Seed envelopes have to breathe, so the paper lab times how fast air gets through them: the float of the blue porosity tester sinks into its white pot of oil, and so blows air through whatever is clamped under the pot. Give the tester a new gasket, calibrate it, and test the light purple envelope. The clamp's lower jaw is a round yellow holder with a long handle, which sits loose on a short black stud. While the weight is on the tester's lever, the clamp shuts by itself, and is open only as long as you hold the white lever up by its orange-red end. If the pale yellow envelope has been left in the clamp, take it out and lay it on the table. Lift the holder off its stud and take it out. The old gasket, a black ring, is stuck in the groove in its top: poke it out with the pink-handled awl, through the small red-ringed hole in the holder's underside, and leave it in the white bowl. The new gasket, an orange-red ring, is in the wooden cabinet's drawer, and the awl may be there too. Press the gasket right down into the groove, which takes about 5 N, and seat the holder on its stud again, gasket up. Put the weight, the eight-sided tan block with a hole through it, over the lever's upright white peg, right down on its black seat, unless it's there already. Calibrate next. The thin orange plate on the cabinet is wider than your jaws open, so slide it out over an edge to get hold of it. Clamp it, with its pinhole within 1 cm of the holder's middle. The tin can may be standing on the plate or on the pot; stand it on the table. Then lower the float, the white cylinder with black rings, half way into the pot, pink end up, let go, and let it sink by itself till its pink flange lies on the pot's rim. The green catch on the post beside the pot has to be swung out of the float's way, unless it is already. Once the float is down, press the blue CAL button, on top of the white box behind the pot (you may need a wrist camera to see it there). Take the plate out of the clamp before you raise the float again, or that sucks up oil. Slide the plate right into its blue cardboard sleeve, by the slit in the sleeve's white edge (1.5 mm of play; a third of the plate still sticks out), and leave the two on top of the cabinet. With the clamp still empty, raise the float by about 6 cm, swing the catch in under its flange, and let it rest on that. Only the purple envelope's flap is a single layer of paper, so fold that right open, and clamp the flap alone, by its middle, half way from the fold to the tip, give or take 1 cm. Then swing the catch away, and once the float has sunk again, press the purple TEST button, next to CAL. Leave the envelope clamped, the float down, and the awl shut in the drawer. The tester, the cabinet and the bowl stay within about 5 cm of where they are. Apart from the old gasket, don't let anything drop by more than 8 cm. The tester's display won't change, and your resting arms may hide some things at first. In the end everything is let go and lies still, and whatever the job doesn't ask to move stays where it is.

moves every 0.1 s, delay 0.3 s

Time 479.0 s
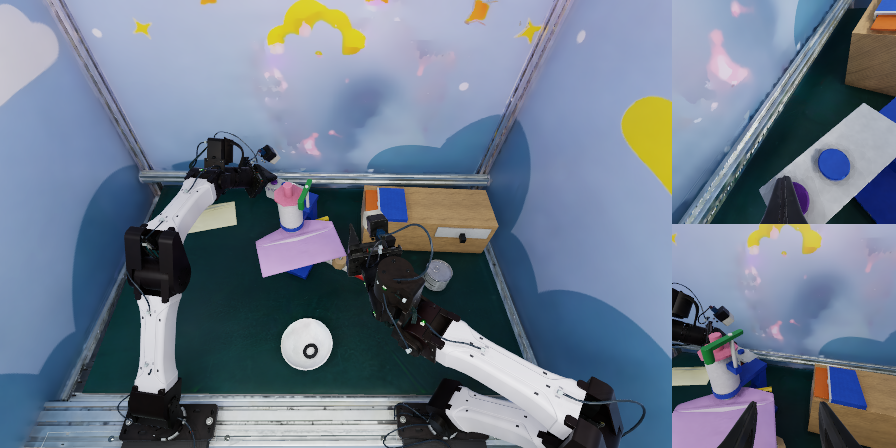C551 R518631358483502598599500517045 L461671432567550555549526417000

R509506495496495499505 L497510494497499501500
R505507496496495499500 L497511494496499501500
R503508497497495499500 L497512493496499501500
R502507498497496500500 L497513493496499501500
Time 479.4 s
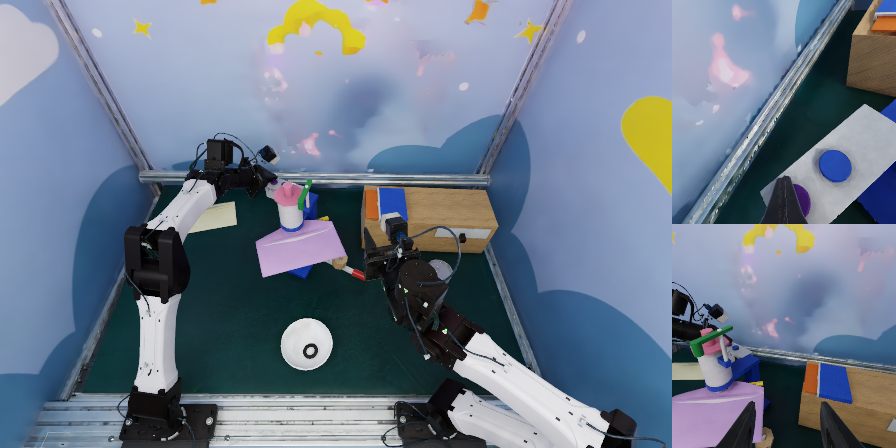C551 R526631356481503598598500519047 L461671432567549556549527417000

R502506498497496500500 L496513493496499502500
R500504499498497500500 L496514493495499502500
R498504500498497500500 L496516493495499502500
R496504501498497500500 L496519493494498502500
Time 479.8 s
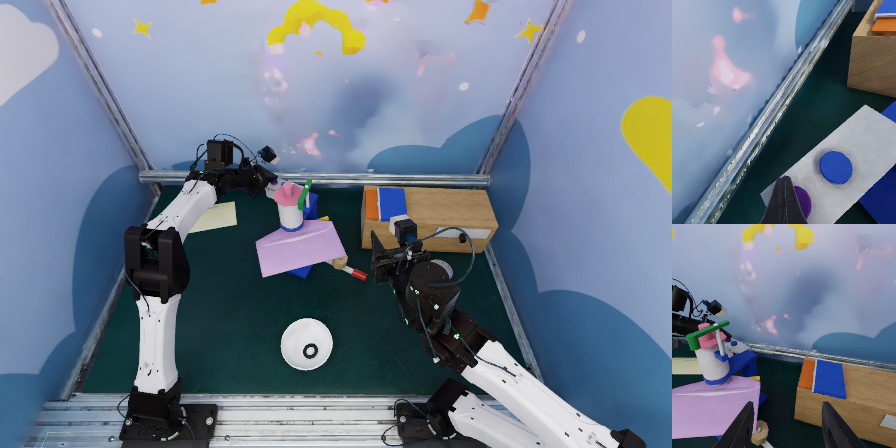C551 R530632354480505598598499520049 L461671433568547556549528418000

R496504502498498500500 L496519493494498502500
R496503502 L496519492494498502500
R496502501 L495519492493498502500
R497501501 L495519492493498502500
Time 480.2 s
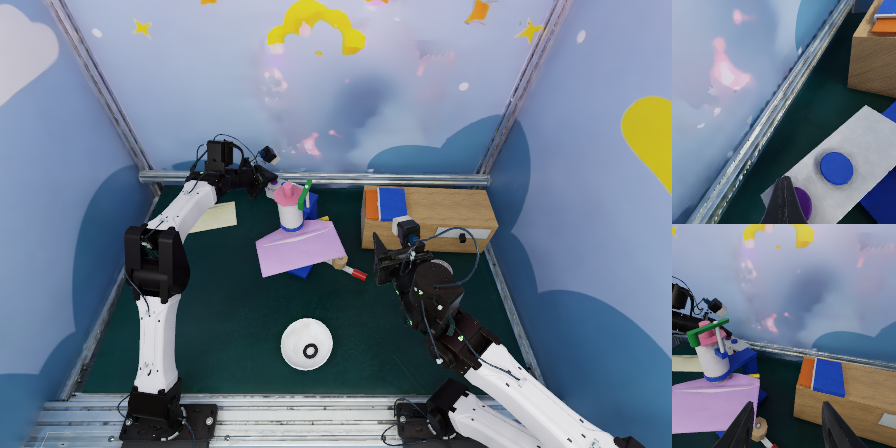C551 R531632354479506598598499521049 L461671433568547557549529418000

R498500500 L495519492493498502500
L495519492493498502500
L496519492492498502500
L496517493492498502500
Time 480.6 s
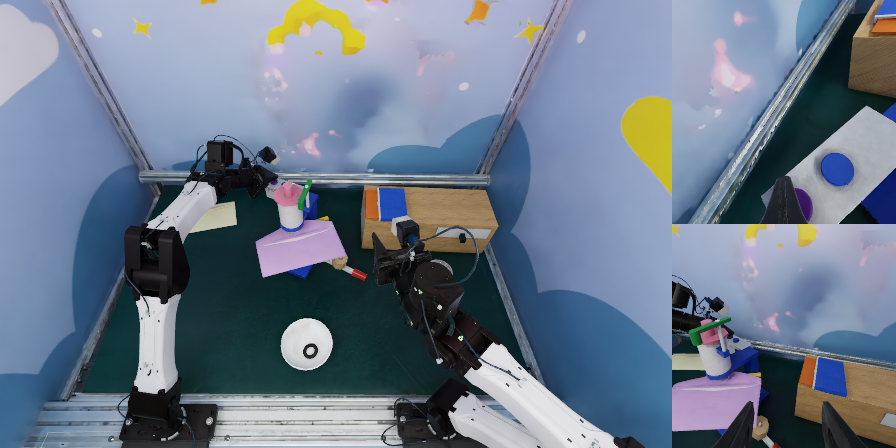C551 R530632353478506597597499523049 L461671433568546557549530418000

L496517493492498502500
L496517494493499502500
L497516494493499502500
L498516496494499501500
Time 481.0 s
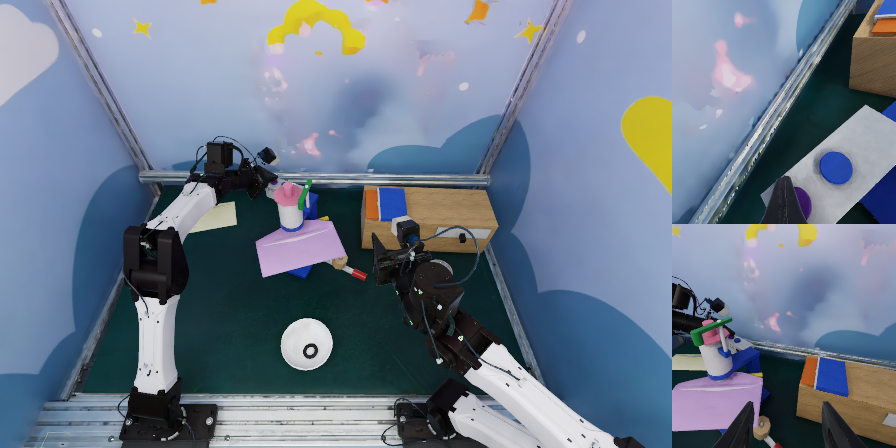C551 R530632353477506597597500523049 L461671433568545558549530418000

L498516496494500501500
L498516497494500501500
L499516497494500501500
L499516497494500501500
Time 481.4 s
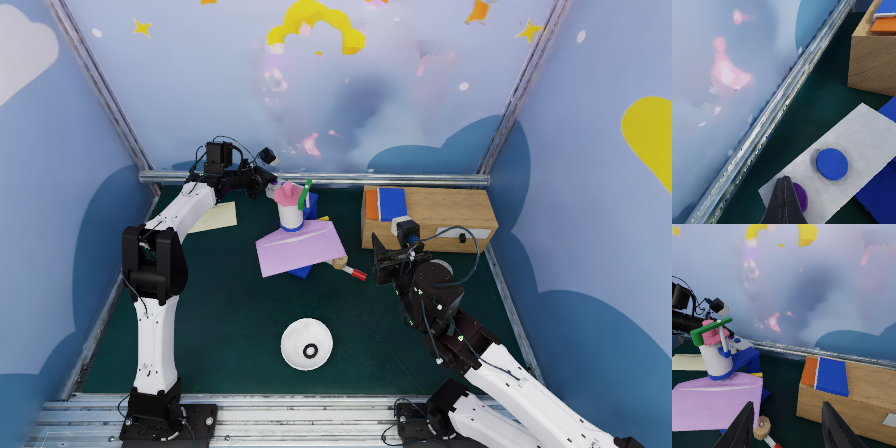C551 R530632353477506597597500523049 L461671432567547557549529418000

L498516497494500501500
L499516497495500501500
L498516497495500501500
L498516497494500501500
L499516497494500501500
L498516497494500502500
L499516497494500502500
L499517497494500502500
L499517497494500502500
L499517498494500502500
L499518498494500503500
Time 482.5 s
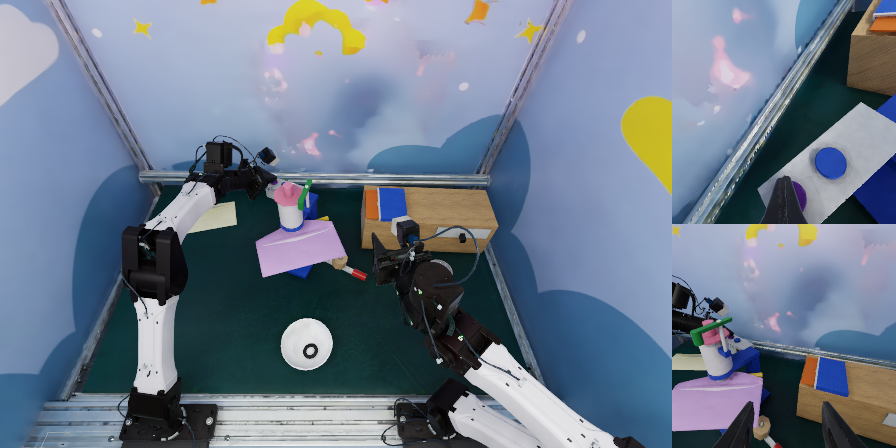C551 R530632353477507597597500523049 L461671431567547557549529418000

L499518498494500503500
L499518499494500503500
L499518500495500503500
L500518501495500503500
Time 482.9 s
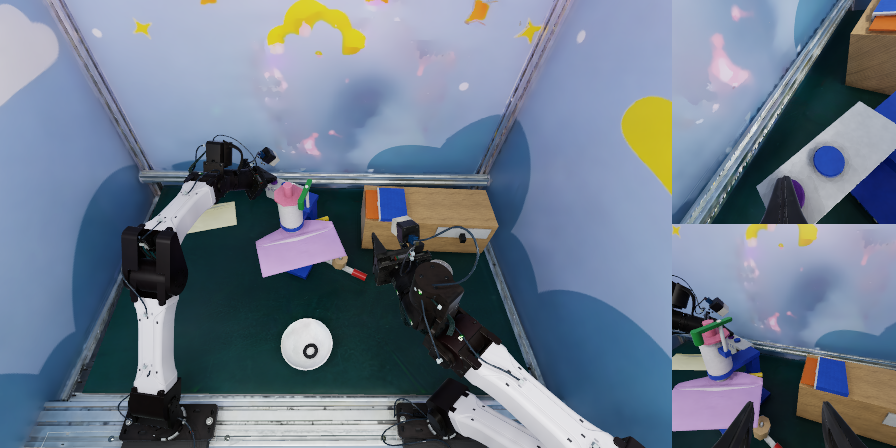C551 R530632353477507597597500523049 L461671431567548556549528418000

L500518501496500503500
L500519501496500503500
L500519501496499503500
L500519501496499503500
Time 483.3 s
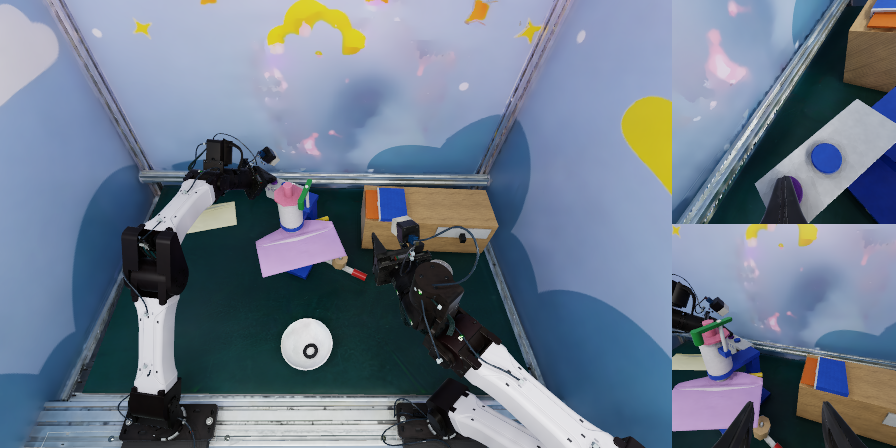C551 R530632353477507597597500523049 L461671431566551555549527417000

L500520501495499503500
L500520501495499503500
L500520501495499502500
L500520501496499502500
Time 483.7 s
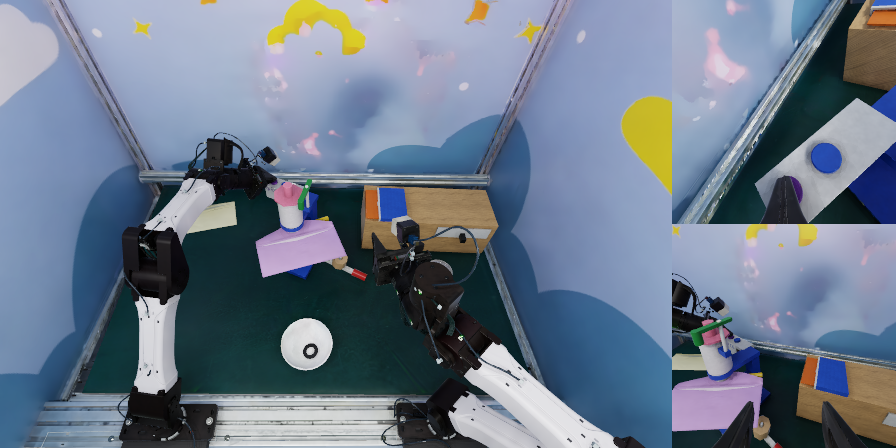C551 R530632353477507597597500523049 L461671431566551555548527417000

L500520501496499502500
L500520501496499502500
L500520501496499502500
L500520501496499502500
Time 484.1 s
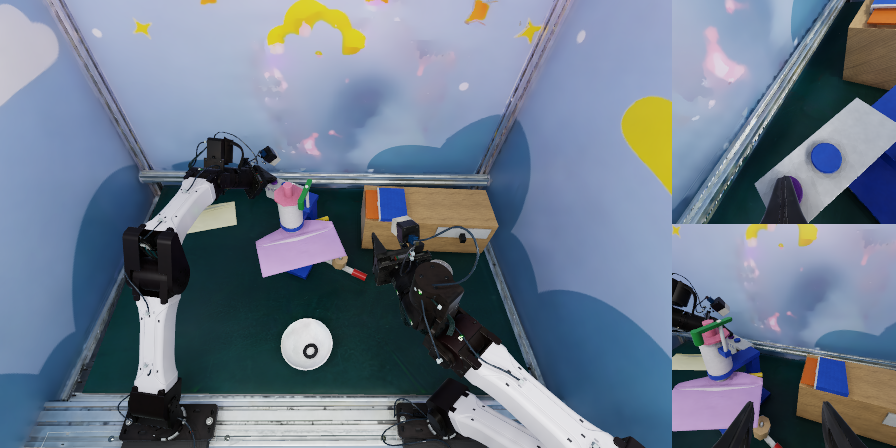C551 R530632353477506597597500523049 L461671431566552555548527417000

L500520501496499502500
L500520501496499502500
L500520501496499502500
L500520501496499502500
L500520501496499502500
L500520501496499502500
L500520501496499502500
L498508500496499502500
L497497499496499502500
L496487497496499502500
L495477496
L488465486501500500514
L482454477504500499510
L479448470507501498520
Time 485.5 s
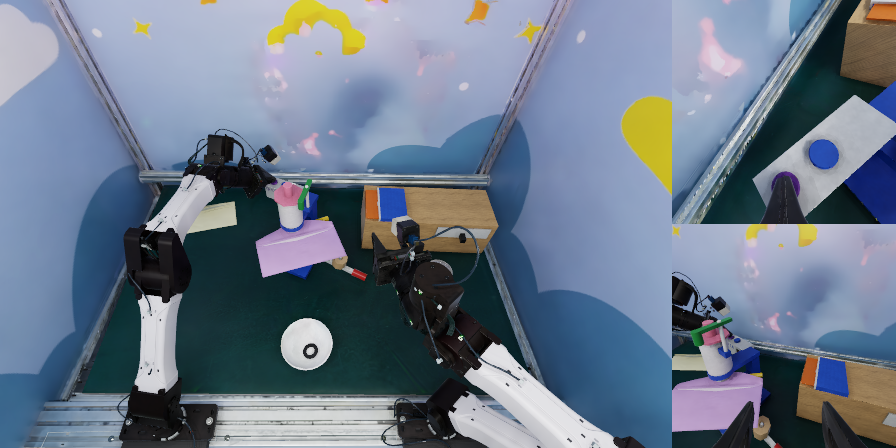C551 R530632353477506597597500523049 L460671429564557552548523416000

L477438468512501497512
L487431486519502496507
L497424502524503495500
L504424513527504494500
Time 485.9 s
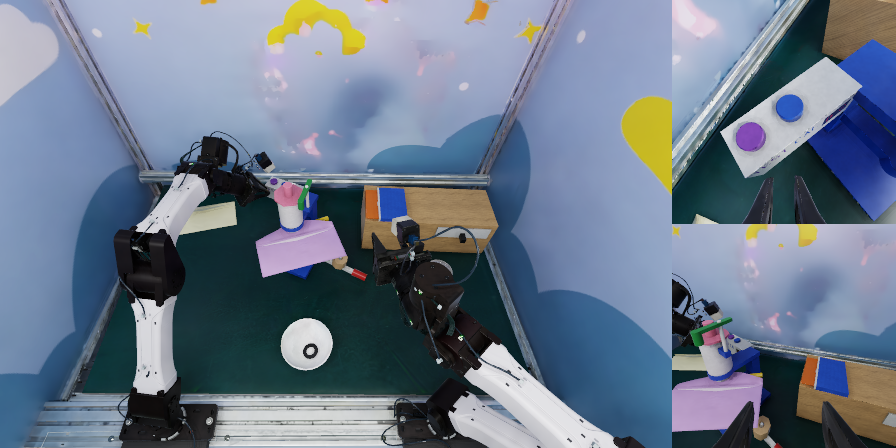C551 R530632353477506597597500523049 L454674418560568542549510413019

L505430515526503494500
L506430516526503494500
L507430516526503494500
L500427505525503494500
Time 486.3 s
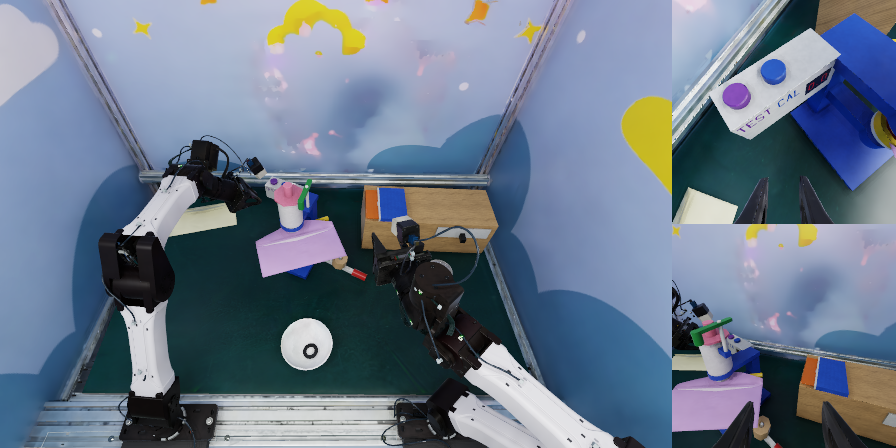C551 R530632353477506597597500523049 L450674413559570540550507414023

L492429494523503495514
L485440484519502496514
L482458482514501497508
L487475491510501498500
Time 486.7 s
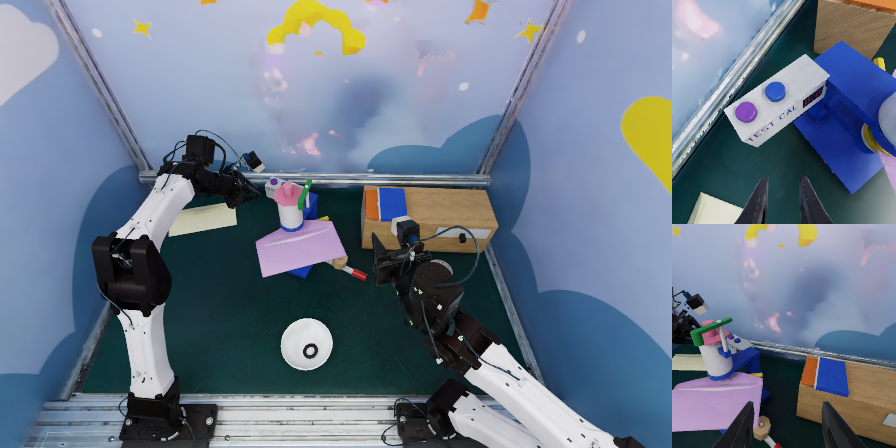C551 R530632353477506597597500523049 L451667413561566543549511414023

L491482494508501499513
L492485495508501499513
L491485493507501500507
L491481495508501500500
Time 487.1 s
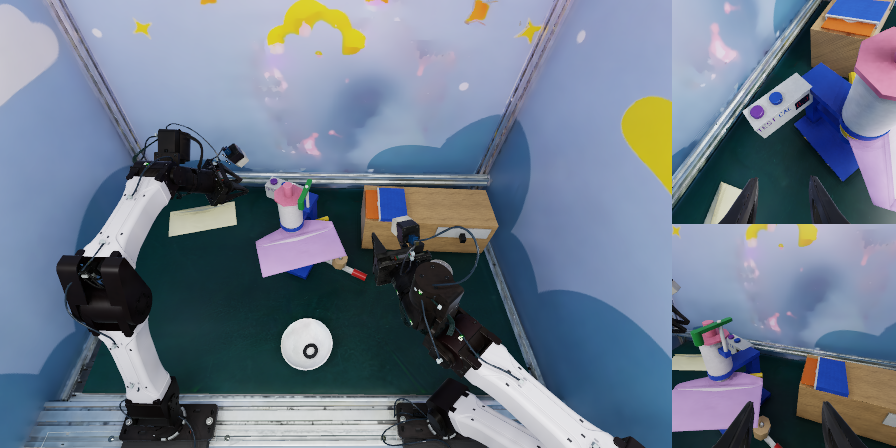C551 R530632353477506597597500523049 L445652404563560549549519415037

L493480498509501499500
L495483499509501499500
L495485500508500499500
L495485501508500500500
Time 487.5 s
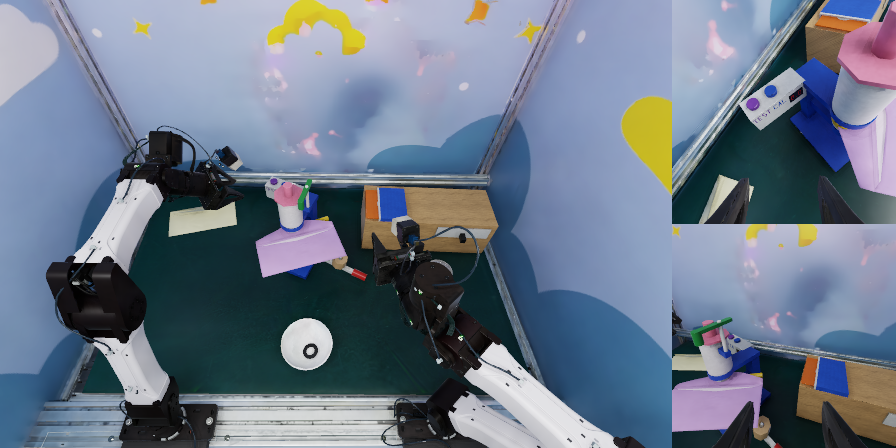C551 R530632353477506597597500523049 L443651400563560548548518414049

L495485502508500500500
L495486502508500500500
L496488504508500499500
L498489506508501499500
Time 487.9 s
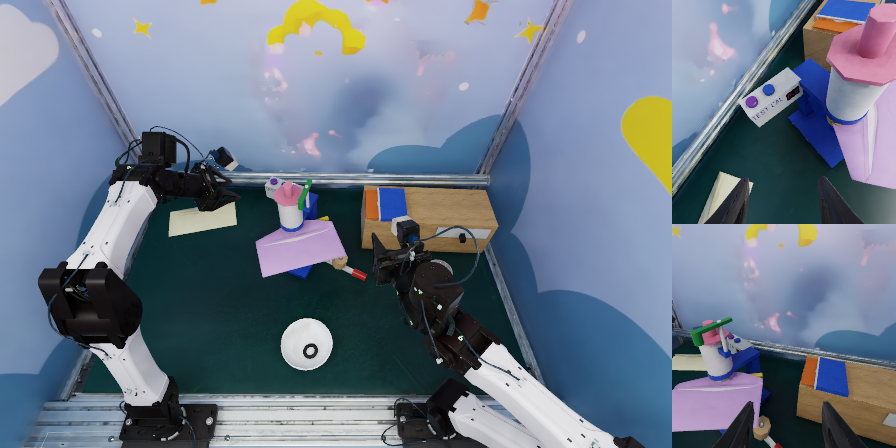C551 R530632353477506597597500523049 L441649397564560549548518414049

L499489508508501499500
L499489509508500500500
L499489509508500500500
L499489510508500500500
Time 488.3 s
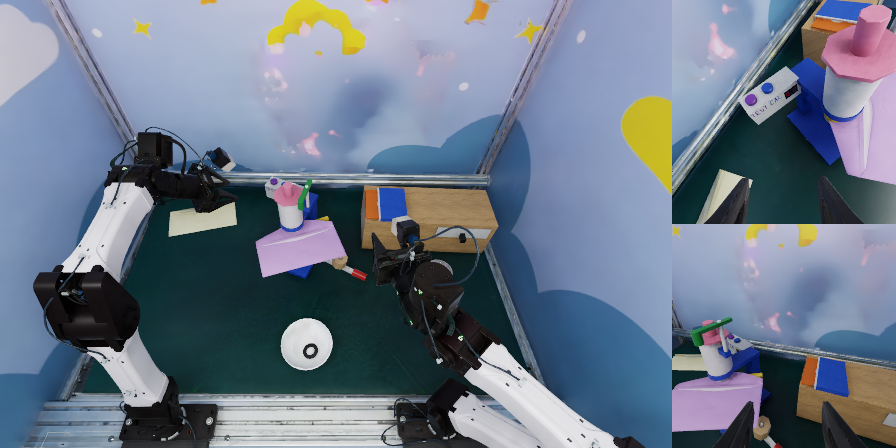C551 R530632353477506597597500523049 L440648395564560549548518414049

L499489510508500500500
L499490509507500500500
L499492507506500500500
L500494505504500500500
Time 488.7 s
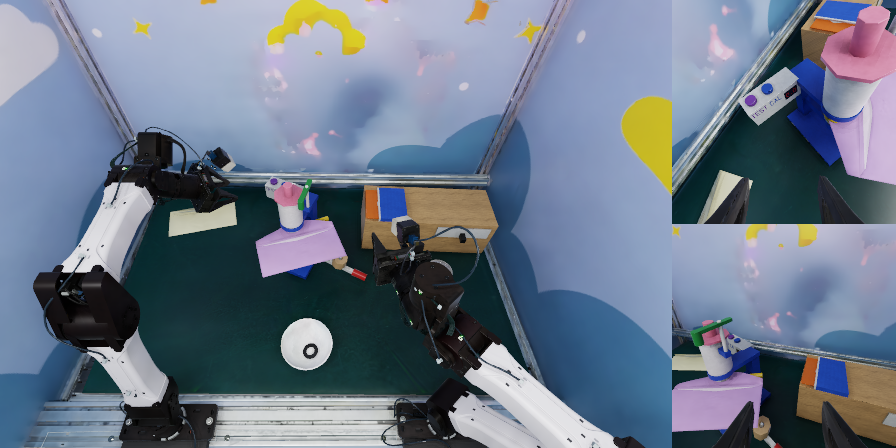C551 R530632353477506597597500523049 L440648396564559549548519414049

L500496502
hold
hold
hold
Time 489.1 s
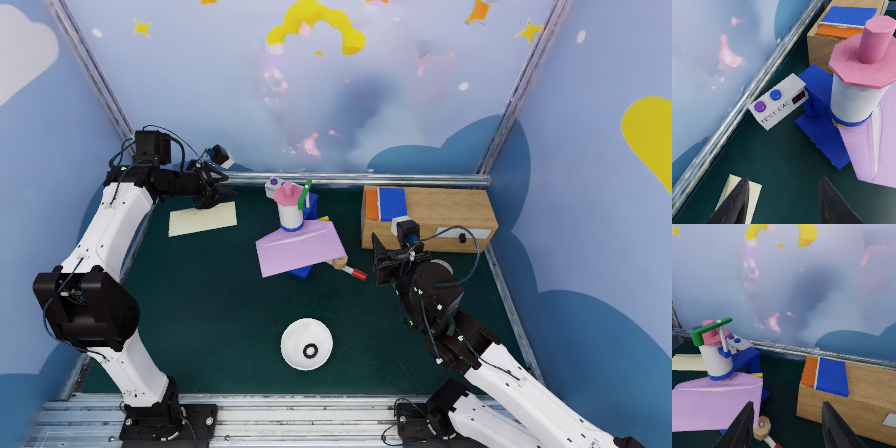C551 R530632353477506597597500523049 L440646398564557552548523416049

hold
hold
hold
hold
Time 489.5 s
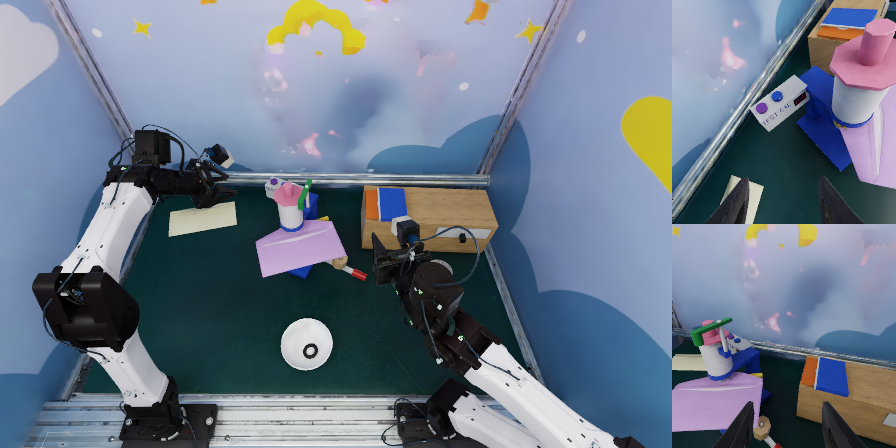C551 R530632353477506597597500523049 L440646398564556552548524416049

hold
hold
hold
hold
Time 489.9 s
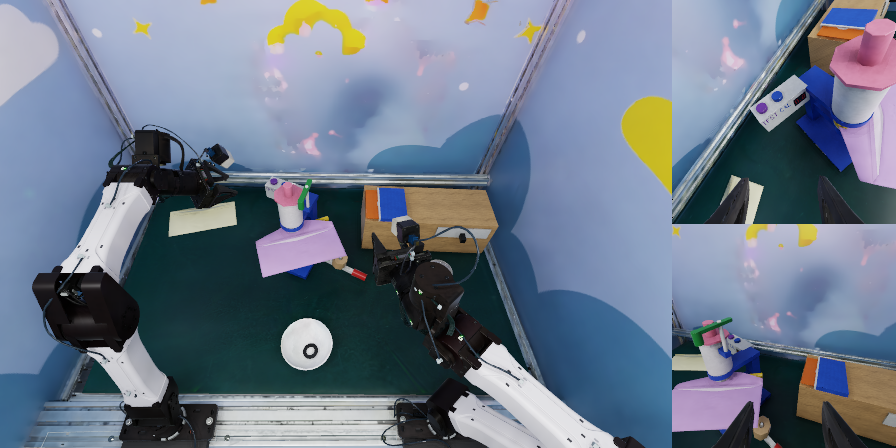C551 R530632353477506597597500523049 L440646398564556552548524416049

hold
hold
hold
hold
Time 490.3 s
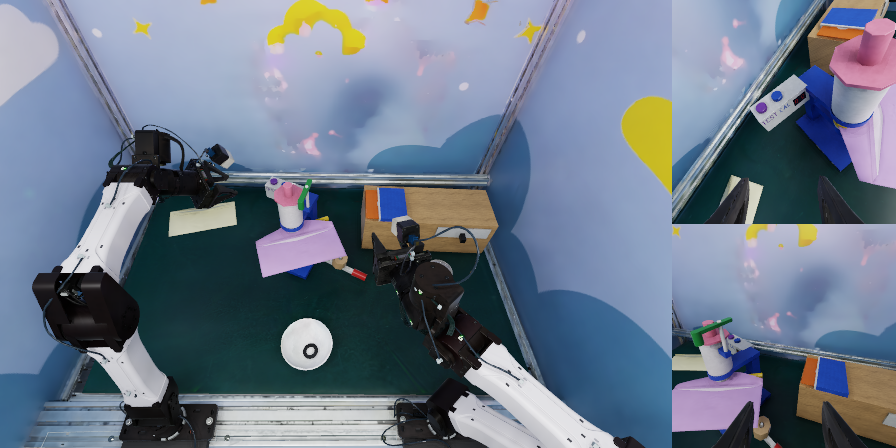C551 R530632353477506597597500523049 L440646398564556552548524416049

done
